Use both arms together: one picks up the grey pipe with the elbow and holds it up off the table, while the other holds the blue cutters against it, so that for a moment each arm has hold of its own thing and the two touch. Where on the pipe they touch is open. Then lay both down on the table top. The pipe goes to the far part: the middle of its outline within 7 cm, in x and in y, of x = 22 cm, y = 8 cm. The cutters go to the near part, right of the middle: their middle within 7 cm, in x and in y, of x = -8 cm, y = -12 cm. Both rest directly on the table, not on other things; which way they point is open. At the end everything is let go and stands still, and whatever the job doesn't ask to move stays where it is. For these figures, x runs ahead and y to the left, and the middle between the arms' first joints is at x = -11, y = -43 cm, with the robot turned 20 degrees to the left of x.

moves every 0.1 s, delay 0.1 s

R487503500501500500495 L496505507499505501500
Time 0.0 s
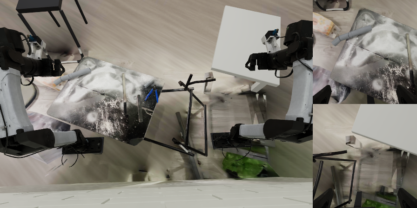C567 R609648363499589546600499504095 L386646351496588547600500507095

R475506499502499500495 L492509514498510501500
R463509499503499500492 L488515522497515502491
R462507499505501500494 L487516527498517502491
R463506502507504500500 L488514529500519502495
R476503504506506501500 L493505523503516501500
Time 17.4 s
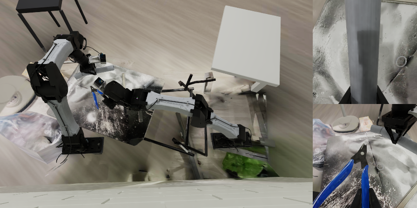C567 R432680339424552540549505587012 L408701385523597502522497403031

R528578488493498472490 L497497509
R527575488493499473490 L498498508
R526570489493499475490 L499499505
R522561479494496477490 L497503513
R516548471495494481490 L495508523500501501490
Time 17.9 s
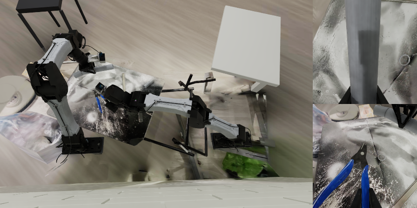C567 R434692337430562537548502588012 L407700387523597504521499402031

R509534466496492486490 L493511528500502501490
R506526467497492488490 L493513522
R506523473497493489490 L493511514498502501490
R508519483498495490490 L494506510
R510515491498496491490 L496506506
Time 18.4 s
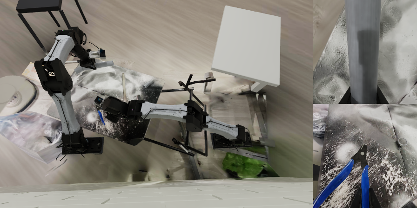C567 R433703325433569528539501592012 L404705398523597504519500402031

R511512495498496492490 L497508503499501501490
R510511496499496492490 L498509501
R510514496499497492490 L498509502499501502490
R510516496499497492490 L497509503
R510516496498497492490 L497508505
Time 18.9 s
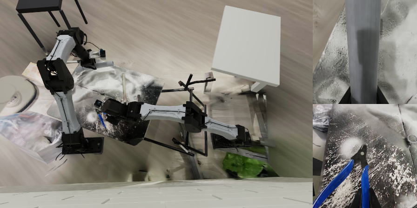C567 R433706323434571524535501594012 L403708399522597502518498402031

R510514495498497493490 L498508505501501501490
R510511497499498493490 L498505505
R510509498499498494490 L498503504
R510508499499499494490 L498501503
R510508499499500494490 L498501503
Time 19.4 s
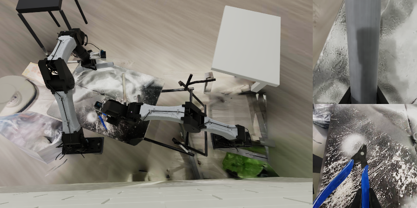C567 R433708322434572522532501595012 L403710400522598502517498401031

R510507500499500494490 L499501503
R510507500499500494490 L499501502
R510507500499500494490 L499501502
R509506500500500494490
R507504501500500496490
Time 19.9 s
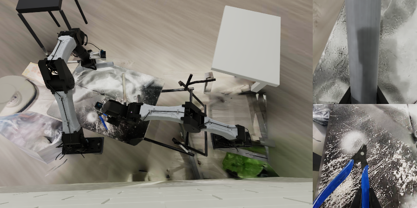C567 R434709321436574521532500595012 L403710401522598503517499401031

R504501501
R501498501
R500497501
R500497501
R499496500
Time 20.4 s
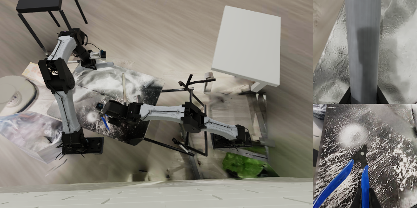C567 R435711321438576521531499595012 L403710401521598503517499401031

R499496500
R499496500
R499497500
R499497500
R499497500
R499497500
R499497500
R499497500
R499497501
R499497501
R499496500
R499507500 L500511500
R500518500 L500523499
R500520500 L500526499
R499514500 L500524497
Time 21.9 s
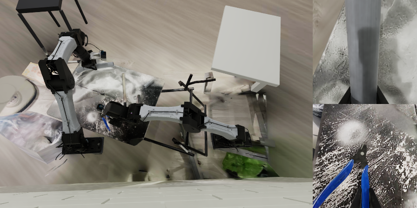C567 R436715321439576521531499595012 L403712401521598503517500401031

R495503501 L500516500
R495502501 L500513500
R497504501 L500511498
R499505500 L501511496
R500505500500500500521 L500510495498500500525
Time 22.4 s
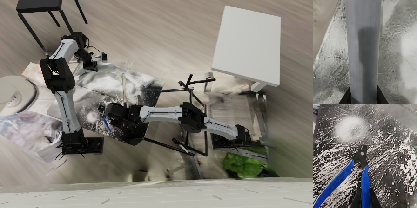C567 R435717321437575521531500595012 L402716402521598505517501401031

R500506500500500499521 L500509495498500500525
R500504500500500499516 L500508495498500500517
R501504500 L501508495
R501504500 L501508494
R501504500 L500506495
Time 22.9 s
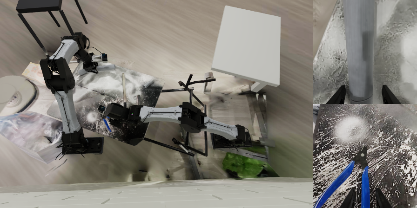C567 R435718321437575521531500595031 L403717402521598504517501401054

R503487500 L499487495
R505470499 L498468496
R516454495 L492448492502500500500
R526440491 L486432489506500500500
R524448492 L488442488506500500500
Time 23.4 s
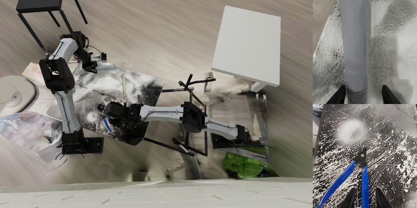C567 R437713321438576521531500595031 L402714400521598502518498402054

R513462494 L493452492506501500500
R506486496 L499469495504502500500
R507507496499501496500 L503483496502503500500
R507509496499501496500 L503485498502502500500
R507509496499500496500 L503485499503502500500
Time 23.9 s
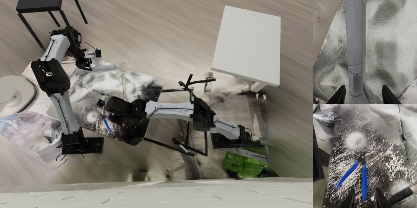C567 R440699320435573521531500595031 L398704397521598505519501402054

R506508497500501497500 L503485500503502500500
R504505499 L502486501503501500500
R502501500 L501488501503501500500
R500497501 L501492502
R500497502 L500496503
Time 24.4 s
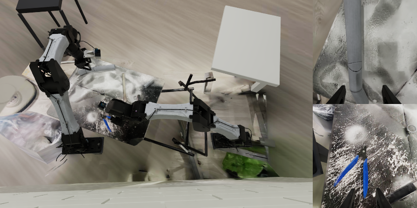C567 R441702319438576521531500595031 L398701397521598506517502402054

R500497502 L501499502
R500497501
R499497501
R499496500
R499496500
R499496500
R499496500
R499496500
R499496500
R499496500
R499496500
R499497500
R499497500
R499497500
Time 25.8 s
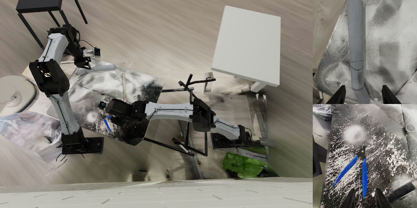C567 R442702319438576521532499595031 L398700397521598507517504402054

hold
hold
hold
hold
hold
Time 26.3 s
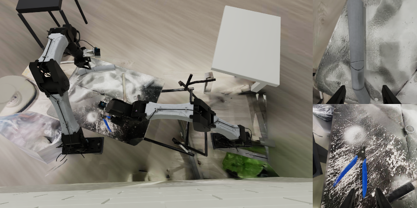C567 R442701319438576521532499595031 L398700397521598507517504402054

hold
hold
hold
hold
hold
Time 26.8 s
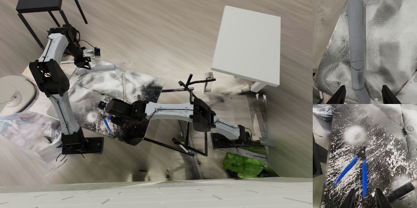C567 R442701319438576521532499595031 L398700397521598507517504402054

hold
hold
hold
hold
hold
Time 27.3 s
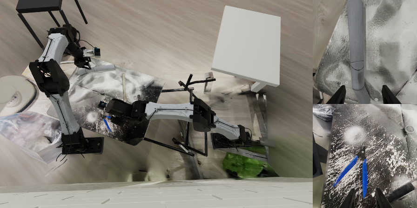C567 R442701319438575521532499595031 L398700397521598507517504402054

done
